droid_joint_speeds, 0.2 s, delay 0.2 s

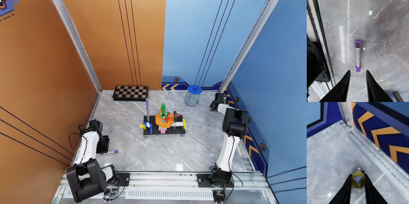R joints -13 130 89 -7 17 20, 543 -481 29, 55 -44 -71, -63 -78 -1, 27. L joints 21 68 44 -66 1 -74, 159 365 76, 1 -2 -100, 99 10 1, 36. Camera -131 52 897, 64 1 -77, 1 -100 -1

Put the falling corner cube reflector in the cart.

[0.11, -0.31, -0.03, -0.44, 0.01, 0.08, 1.00, 0.00, 0.00, 0.00, 0.00, 0.00, 0.00, 0.61]
